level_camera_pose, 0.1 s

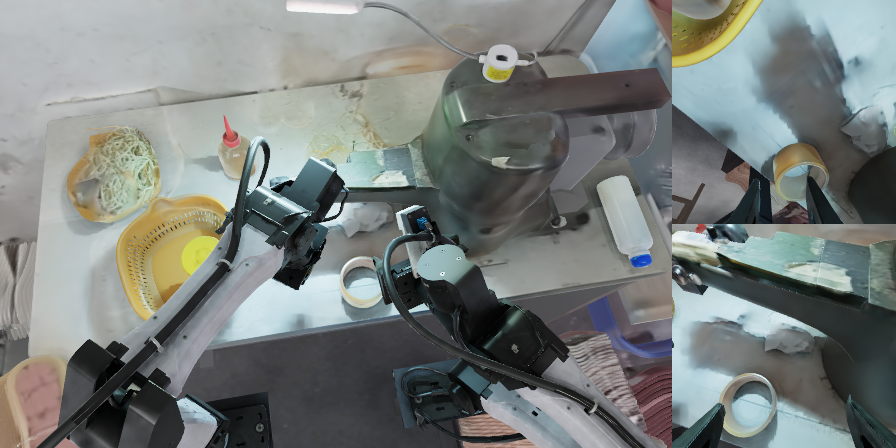R 112 711 251, -32 61 73, 91 -2 41, 86. L -50 746 247, 4 99 15, 44 -15 88, 30. Camera 874, 1 92 38, 100 -1 0
R528678313468561573591498541086 L488687312504599515544485588030

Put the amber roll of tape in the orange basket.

R537679311469560574591496542086 L495690308503599516554485583030
